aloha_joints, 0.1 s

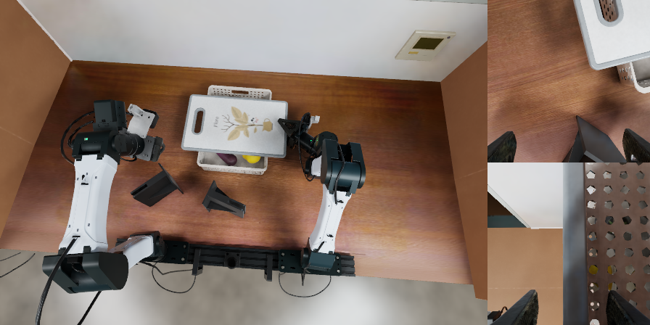R joints -4 137 53 84 -60 91, 465 -135 86, 56 83 0, -2 1 -100, 46. L joints 8 74 72 -64 10 20, 296 264 229, 41 -11 -90, -23 -97 1, 70. Camera 6 -33 945, 33 2 -94, 7 -100 0
[0.139, 1.294, 1.262, -1.114, 0.169, 0.341, 0.76, -0.077, 2.384, 0.921, 1.467, -1.045, 1.586, 0.50]

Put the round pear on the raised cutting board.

[0.139, 1.294, 1.262, -1.114, 0.169, 0.341, 0.76, -0.077, 2.384, 0.921, 1.467, -1.045, 1.586, 0.01]
